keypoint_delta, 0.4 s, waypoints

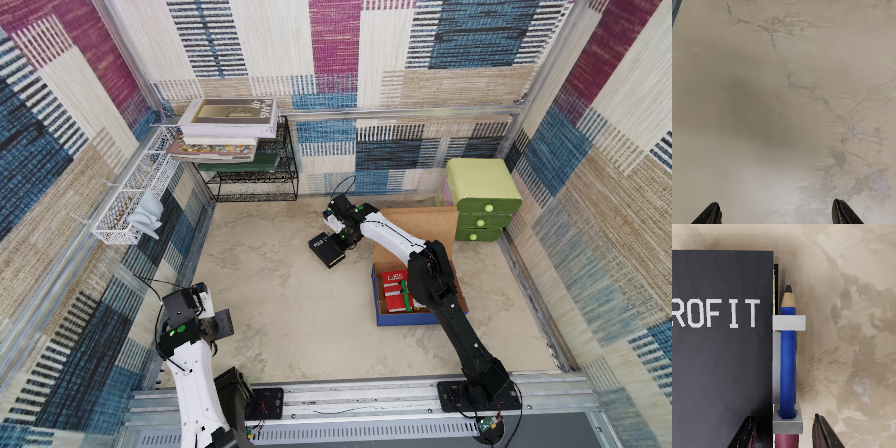R -2 834 578, -22 94 27, 77 0 64, 35. L -351 778 276, -15 89 43, 94 0 33, 61. Camera 883, -2 78 63, 100 3 0

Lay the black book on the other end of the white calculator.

R500496502505499507492499496 L500500500496500499505500502
